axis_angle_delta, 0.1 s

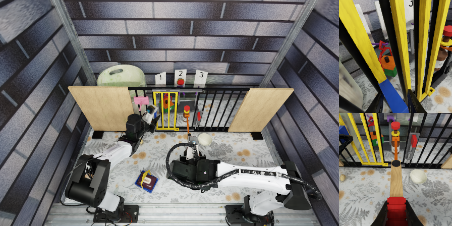R 210 -31 224, 89 -3 -46, -1 -100 4, 23. L 424 134 204, 84 -51 -20, -54 -82 -18, 34. Camera -128 70 886, 64 -1 -77, 0 -100 1

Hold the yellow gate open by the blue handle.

right position: 2.6 1.1 -0.3; rotation: 0.60 0.35 0.72 2.8; gripper: 0.0
left position: -0.2 1.4 0.2; rotation: 0.33 -0.34 0.88 3.0; gripper: 3.3
